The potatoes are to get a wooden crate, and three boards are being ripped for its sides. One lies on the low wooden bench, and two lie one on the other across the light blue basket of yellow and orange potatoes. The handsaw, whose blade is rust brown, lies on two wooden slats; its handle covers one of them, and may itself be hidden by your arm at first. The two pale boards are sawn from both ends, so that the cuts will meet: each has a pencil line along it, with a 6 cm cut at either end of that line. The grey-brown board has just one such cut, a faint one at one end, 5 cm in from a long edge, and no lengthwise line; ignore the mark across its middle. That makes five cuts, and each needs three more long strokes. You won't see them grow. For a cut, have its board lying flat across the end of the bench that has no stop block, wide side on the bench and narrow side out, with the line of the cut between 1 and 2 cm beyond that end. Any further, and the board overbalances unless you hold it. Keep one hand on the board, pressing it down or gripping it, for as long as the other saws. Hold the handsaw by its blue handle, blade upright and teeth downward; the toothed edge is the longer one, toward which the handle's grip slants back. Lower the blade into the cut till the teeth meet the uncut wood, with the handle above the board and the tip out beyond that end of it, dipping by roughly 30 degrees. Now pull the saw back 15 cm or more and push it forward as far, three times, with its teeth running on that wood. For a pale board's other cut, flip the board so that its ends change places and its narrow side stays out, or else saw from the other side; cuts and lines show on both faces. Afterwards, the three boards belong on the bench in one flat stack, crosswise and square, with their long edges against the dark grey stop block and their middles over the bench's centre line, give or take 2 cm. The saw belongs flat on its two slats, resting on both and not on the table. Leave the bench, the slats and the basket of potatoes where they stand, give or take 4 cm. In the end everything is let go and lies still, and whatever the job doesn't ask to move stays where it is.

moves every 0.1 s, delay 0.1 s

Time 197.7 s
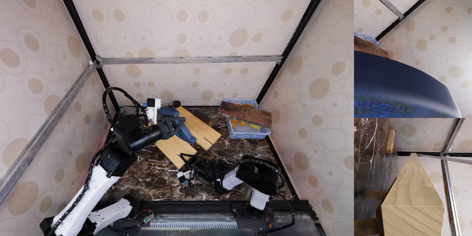C550 R502688341422502562498400501019 L503604335584504554535421450028

R499482499504500502490
R499483499504500503490
R499483499504500503490
R499483499504500503490
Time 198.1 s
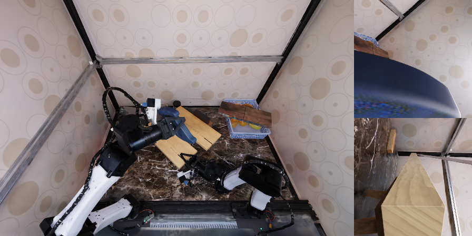C550 R502688341422502562498400501019 L503604335584504554535421450028

R499484499504500503490
R499484499504500503490
R499484499504500504490
R499485500504500504490
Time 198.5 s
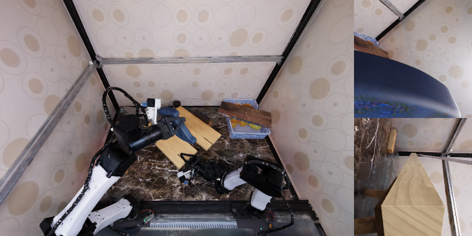C550 R502688341422503562497400501019 L503604335584504554535421450028

R499485500503500504490
R499485500503500504490
R499486500503500505490
R499486500503500505490
